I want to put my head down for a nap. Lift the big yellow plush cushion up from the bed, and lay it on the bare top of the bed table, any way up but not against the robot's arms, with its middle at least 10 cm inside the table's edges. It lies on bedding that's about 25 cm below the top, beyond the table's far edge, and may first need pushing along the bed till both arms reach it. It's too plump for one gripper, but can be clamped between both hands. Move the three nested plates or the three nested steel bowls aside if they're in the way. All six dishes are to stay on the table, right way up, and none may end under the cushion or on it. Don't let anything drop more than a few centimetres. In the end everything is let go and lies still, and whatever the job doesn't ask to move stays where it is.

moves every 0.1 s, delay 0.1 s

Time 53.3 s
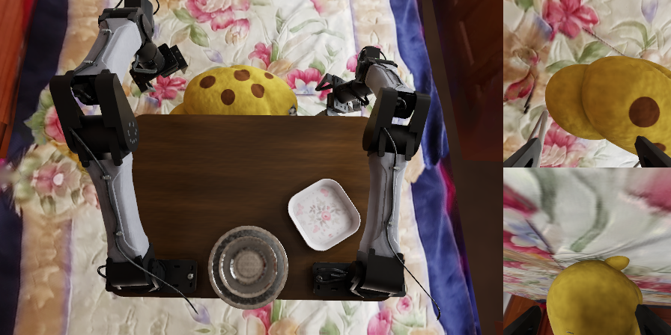C574 R551723368441580511493508401092 L438684368508599513584486552092

L468506469482473483500
L471515467480473483500
L475517467481473482500
L479520470482473482500
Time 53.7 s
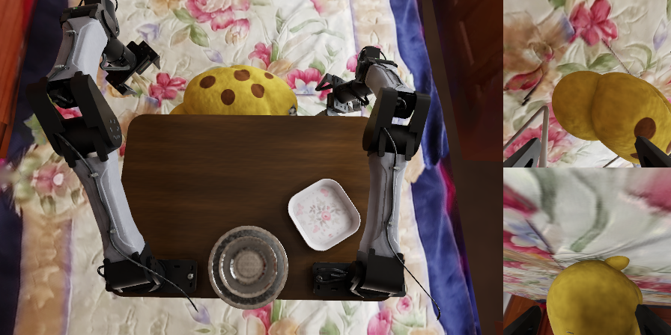C574 R551723368441580511493508401092 L423685367516598512567480572092

L482523470482473482500
L486529472483473482500
L490534472483473482500
L498525474485479484500
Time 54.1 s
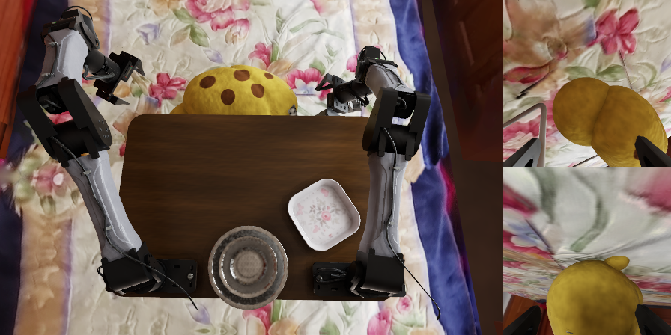C574 R551723368441580511493508401092 L412694364525596509545480587092

L500527478487480485500
L500528482489480486500
L500528485491481487500
L498534484490479487500
